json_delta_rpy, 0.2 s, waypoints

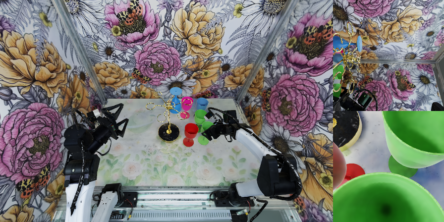R 353 -212 133, 48 42 -77, 64 -76 -1, 92. L 235 224 434, 85 -52 -1, 0 -1 100, 93. Camera -128 50 878, 65 0 -76, 0 -100 0

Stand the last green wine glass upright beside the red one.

{"right": {"position": {"x": -6.2, "y": -1.1, "z": 3.5}, "rotation": {"roll": 0.2, "pitch": 0.6, "yaw": 0.5}, "grip": 1.00}, "left": {"position": {"x": 0.0, "y": 0.0, "z": -0.1}, "grip": 1.00}}
